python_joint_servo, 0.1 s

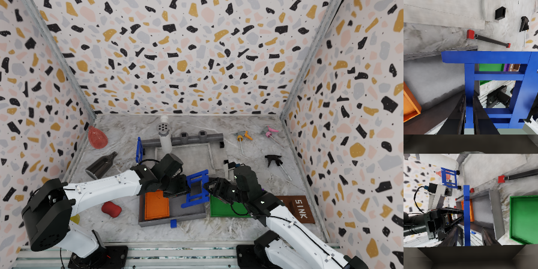R joints 30 49 28 -16 -26 57, 204 -103 156, 41 73 -54, -2 -59 -81, 44. L joints -50 90 57 -25 14 -57, 215 -15 113, 15 -55 -83, 0 -83 55, 12. Camera -128 -58 873, 64 -2 -77, -1 -100 1
right.servo_j([0.520, 0.856, 0.485, -0.277, -0.449, 0.987])
right.gripper.move(0.044)
left.servo_j([-0.866, 1.571, 0.995, -0.445, 0.242, -0.994])
left.gripper.move(0.012)

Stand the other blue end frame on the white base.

right.servo_j([0.544, 0.906, 0.481, -0.201, -0.419, 1.008])
left.gripper.move(0.000)
